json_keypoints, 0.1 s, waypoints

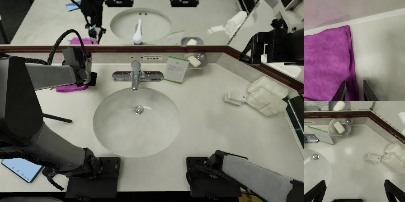R 278 -280 316, 46 -1 -89, -1 -100 0, 93. L 404 333 25, 49 29 -82, -1 -94 -34, 27. Camera 43 8 576, 39 0 -92, 0 -100 0
{"right": {"points": [222.6, -278.5, 422.8, 278.3, -222.9, 316.0, 276.9, -336.1, 316.4]}, "left": {"points": [345.4, 298.0, 123.9, 403.7, 310.9, 17.2, 404.2, 355.3, 33.3]}}

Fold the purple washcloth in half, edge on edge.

{"left": {"points": [343.0, 301.8, 116.0, 404.5, 314.0, 11.1, 404.8, 358.2, 26.9]}}
